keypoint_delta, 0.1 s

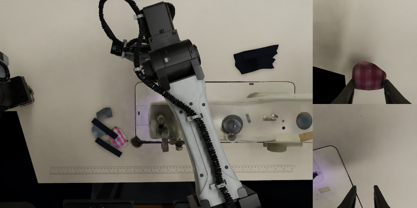R 18 631 76, -7 99 14, 24 -12 96, 27. L -357 688 -13, -4 100 -1, 95 4 31, 44. Camera 741, 2 100 -6, 100 -2 0

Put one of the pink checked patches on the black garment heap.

R457522499502499485517503490 L475500501507498498515504503
